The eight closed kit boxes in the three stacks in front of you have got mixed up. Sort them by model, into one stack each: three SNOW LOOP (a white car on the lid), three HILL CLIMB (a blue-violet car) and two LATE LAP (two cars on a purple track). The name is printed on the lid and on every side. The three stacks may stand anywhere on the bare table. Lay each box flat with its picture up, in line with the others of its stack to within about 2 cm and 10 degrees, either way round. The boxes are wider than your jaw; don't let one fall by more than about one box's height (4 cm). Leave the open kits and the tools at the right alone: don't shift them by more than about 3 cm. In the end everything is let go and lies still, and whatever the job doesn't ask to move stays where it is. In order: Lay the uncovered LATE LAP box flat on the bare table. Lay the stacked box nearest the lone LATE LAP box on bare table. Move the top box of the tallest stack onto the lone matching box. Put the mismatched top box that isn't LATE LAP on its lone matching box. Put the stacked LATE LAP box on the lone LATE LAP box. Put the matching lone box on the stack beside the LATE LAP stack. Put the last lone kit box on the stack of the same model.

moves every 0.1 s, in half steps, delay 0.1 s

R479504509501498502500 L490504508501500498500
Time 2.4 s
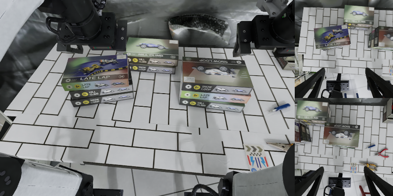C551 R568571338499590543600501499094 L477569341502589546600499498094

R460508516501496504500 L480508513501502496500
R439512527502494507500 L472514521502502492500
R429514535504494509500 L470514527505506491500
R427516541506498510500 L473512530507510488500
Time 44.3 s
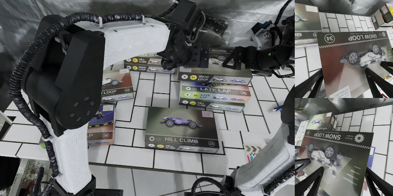C551 R572604367461575553592536518094 L537604371544576547589466471094

R364478489500480516500 L471452468506512479500
R366480489500480516500 L474454466506514479500
R370478492502480515500 L476454467508516479500
R371476495505480514500 L475454469508516479500
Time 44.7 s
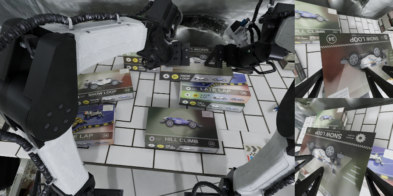C551 R557603367456576549590537523094 L522603371540577549592467477094

R373476493505480514500 L477454469508516477500
R373476495505480514500 L477456469508516477500
R375476496505480514500 L477458469508516477500
R375476496507482512500 L479460470508518477500
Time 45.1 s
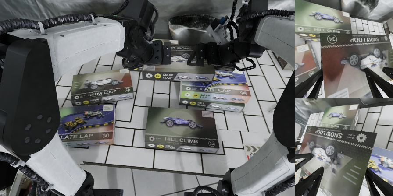C551 R543603368453576545588538528094 L508602371536578552593468483094

R376476498507482512500 L481462470510518478500
R378474500509482513500 L481462470510518478500
R379474503509482513500 L483464471510520480500
R378476507509482513500 L482466473508520479500
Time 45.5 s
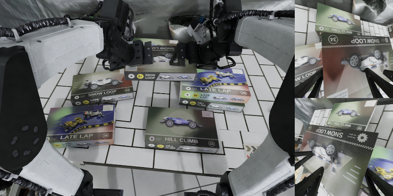C551 R529602367451576542587538532094 L493602370533577554594468489094

R377476511509482513500 L482470473508520479500
R377478517511482513500 L483474471508520477500
R378480523511482511500 L485478469508520477500
R378486523513482512500 L487484470508520479500
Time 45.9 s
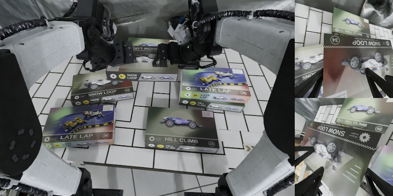C551 R515603366448577537584539537094 L479602370530577556595468494094

R377490525513484512500 L489490470508520479500
R377494525513484512500 L491496471508520479500
R377496525515484514500 L493500473508518477500
R379494528517484515500 L494500478510518478500
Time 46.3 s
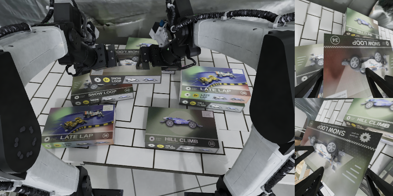C551 R502607367446578533582539541094 L465606369527578556595468499094

R377492527517484515500 L494500482510520478500
R376490529519484515500 L495500486512520478500
R374490529519484515500 L494506490512518478500
R382492524519486515500 L502514492510520478500
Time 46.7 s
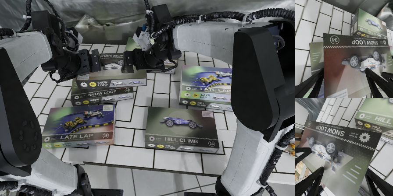C551 R489611368444577530579540546094 L453608367525578558595468503094

R389494522517486515500 L509516496510520478500
R410484519517490515500 L532506498510522478500
R416480519517490515500 L537504500512522478500
R418480520519490515500 L541504501512522478500
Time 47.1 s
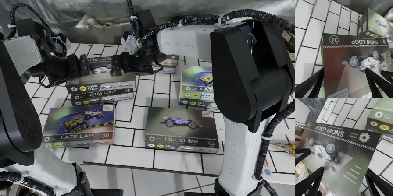C551 R481614369444577529579540548094 L446612366524578558594468505094

R421480518519488515500 L544504499510520478500
R424486513517488515500 L546508498508520477500
R428484512517488515500 L551508497508520477500
R430484512516490517500 L552508497510520478500
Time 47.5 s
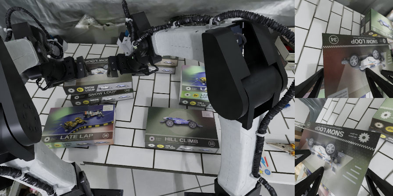C551 R478617370444577529578539549094 L443614366523578558594468506094

R432484513516490517500 L554510498510520478500
R435486512516490517500 L556510498510520478500
R435484510516490517500 L558508499508522477500
R436488508516490517500 L558508499508520477500
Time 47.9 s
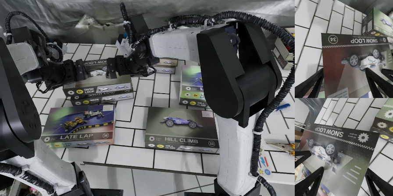C551 R477618371443577529578539549094 L442617366523578558594468506094

R439492504514488516500 L560508500508520477500
R439492502512488516500 L561504498510520478500
R442492499511488513500 L563500498508520477500
R443488497510488515500 L563496498508520477500
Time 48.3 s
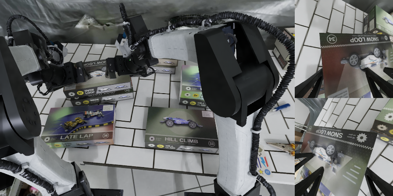C551 R476619372443577530578538549094 L441619366523578558594468506094

R443486495512488516500 L562492500510520478500
R443486495512488516500 L562492500510520478500
R443486495510488515500 L562492500508520477500
R444488493511488513500 L563494498508520477500
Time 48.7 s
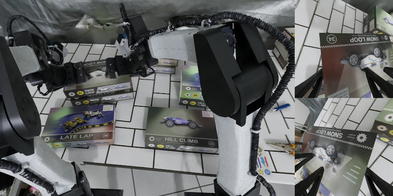C551 R476619372443576531578538549094 L441619366523578559595468506094

R444488493510488515500 L563494496508520477500
R446498500510490515500 L567506505508522477500
R449510505510492515500 L569516512508524477500
R449510505511490513500 L570516510506524477500
R450514501508490515500 L571520506506524477500
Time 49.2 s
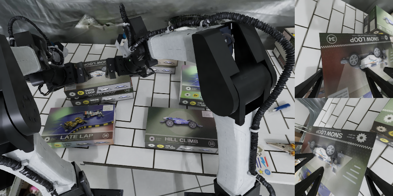C551 R476621373444576532579538549094 L441621368524578558594467505094

R451512499508490515500 L572516503508524479500
R453512498508490515500 L572514503510524480500
R453512496508490515500 L572514501508522479500
R453510496508490515500 L573512499508522479500
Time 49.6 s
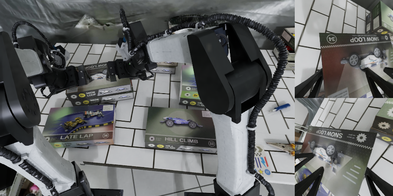C551 R476624373444577532579538548094 L441625368525578558594466505094

R453510496508490515500 L571510498508522479500
R453510496507490514500 L571512498508522479500
R454512494507488514500 L571516496506522479500
R455512492507488514500 L572516494504522478500
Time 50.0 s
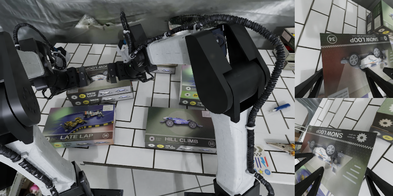C551 R476625374444576532579538548094 L441625369524577559594467505094

R455510492505488514500 L573514490502522478500
R455510490505488512500 L573514489500522477500
R455510490505488512500 L573514489500522477500
R455510490505488512500 L573514489500522477500
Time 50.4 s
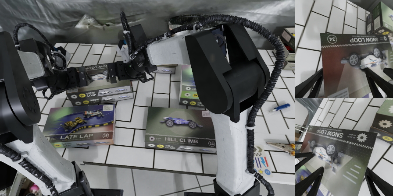C551 R476626374444576533579538548094 L441625369524577560594467504094

R455510490505488512500 L573514489500522477500
R455510490505488512500 L573514489500522477500
R455510490505488512500 L573514489500522477500
R479512503505496505500 L554510490500516484500
R500512515505504497500 L534506490498508491500
R517504515505514495500 L507496488497510495500
R531496515506522491500 L482486483497512497500
R533468507506526491500 L470458480497518497500
R533440499506528491500 L468434481497520497500
R536414503508524494500 L499424489497520495500
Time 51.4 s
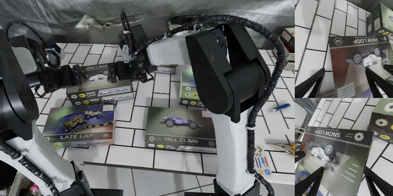C551 R478624374447577535582537544094 L433619369524577559595469501094

R534404511508520494500 L531430494496518493500
R549424532506520493500 L561458506493516488500
R564444546506520493500 L577476521491516487500
R582466551504522493500 L587484538492516490500
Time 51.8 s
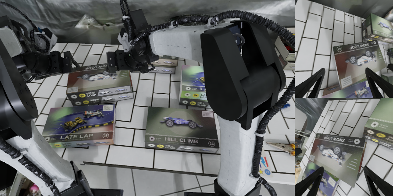C551 R479613375447576538583537541094 L436609372528577558595471493094

R592474558504522493500 L583492545492512490500
R587472561506520493500 L574496547492506490500
R579474560508516494500 L568498549492504492500
R574482557505514495500 L563500552493502494500
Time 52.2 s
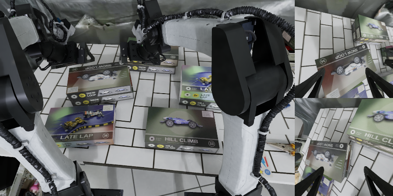C551 R491609383452576543587536533094 L448607382535576555594468484094

R574496555503514495500 L563500552493502496500
R574508555500514494500 L563502552493502496500
R576518557498514491500 L562502554495502497500
R574526557498512491500 L560506553493502496500
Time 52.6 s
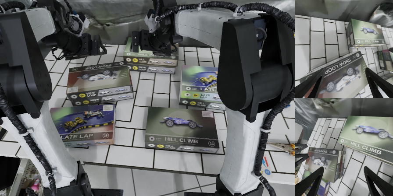C551 R501605391454575547589536529094 L457607392538576553593468480094

R574526555498512491500 L561508551492502498500
R577526554498512493500 L563510552492502498500
R576524556498512493500 L563512550492504498500
R575526553498512493500 L562516548492504498500
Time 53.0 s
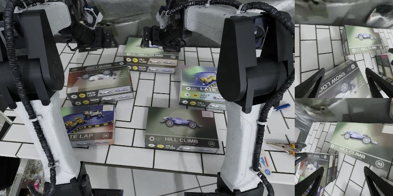C551 R511606399457575549590536524094 L467607402541576551591468475094

R573530553498512493500 L560518547490504497500
R568532547498512493500 L556520540490502497500
R563532544498512493500 L553520535490502497500
R548530531498510493500 L537518516490498497500
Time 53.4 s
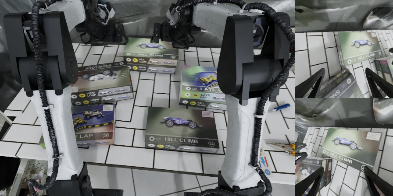C551 R519607406459575551591536520094 L475609411543576549590468470094

R544528528498508493500 L531516515490498497500
R542526528498508493500 L530516512492498500500
R539526525498508493500 L526514513492498500500
R541528523498508493500 L527516507492498500500
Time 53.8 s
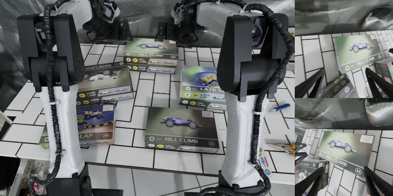C551 R523608409460575552592536518094 L478609415544576549590468469094

R538530520498508493500 L525518507492498498500
R536528522498506493500 L523516506492498498500
R536528522498508493500 L523516506492498498500
R536526522498508493500 L524514504492498498500
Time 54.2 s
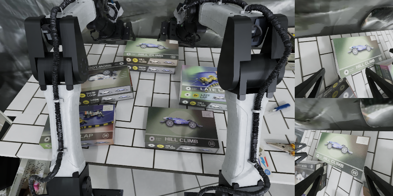C551 R525609410461576552592536517094 L480610417544576548589468469094

R534526519498508493500 L522514502492498498500
R534528519498508493500 L524514502492498498500
R537528518498508493500 L524516504492498500500
R533528517498506493500 L520516501492498500500
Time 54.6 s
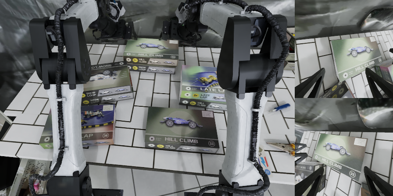C551 R526609411461576553592536516094 L482610419545576548589468468094

R529526514498506493500 L518516496492498500500
R526526513498506493500 L512514493492498498500
R524524511497506495500 L510512494492496498500
R524524511497506495500 L510512494492496498500
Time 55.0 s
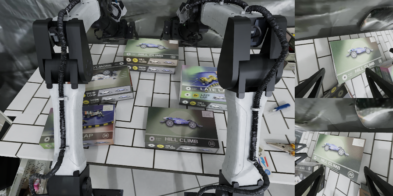C551 R527609412461576553592536516094 L483611419545576547589468468094

R524524511497506495500 L510512494492496498500
R524524511498506493500 L510512494492498498500
R524524511498506493500 L510512494492498498500
R522522510498506493500 L510512494494498498500
R520518510500504494500 L510512494494498498500
